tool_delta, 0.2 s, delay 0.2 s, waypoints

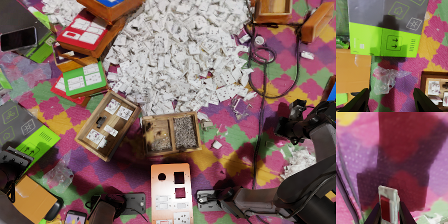R 444 741 120, 7 98 17, 93 0 -37, 25. L -440 568 -17, -36 91 19, 47 0 88, 65. Camera 769, 0 97 25, 100 0 0

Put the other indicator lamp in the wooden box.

R507500458501501500475 L500500500501500500499
